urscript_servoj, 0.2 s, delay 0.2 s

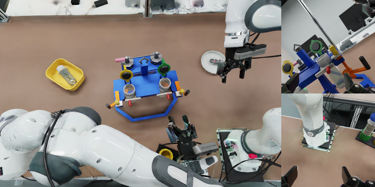R joints 113 -44 -80 -124 -18 73 -140, 273 -388 283, -69 -17 -71, -25 97 0, 84. L joints -78 50 -40 -79 92 54 -95, 104 -112 302, 98 19 -6, 12 -79 -60, 84. Camera -14 30 934, 33 2 -94, 0 -100 -2
servoj([1.9736, -0.7733, -1.3932, -2.1710, -0.3168, 1.2689, -2.4365]) # right
rq_move(2) # right
servoj([-1.3620, 0.8647, -0.7006, -1.3820, 1.6104, 0.9423, -1.6536]) # left
rq_move(3) # left

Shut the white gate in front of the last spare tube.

rq_move(1) # right
servoj([-1.3707, 0.8705, -0.7019, -1.3585, 1.5955, 0.9161, -1.6268]) # left
rq_move(1) # left
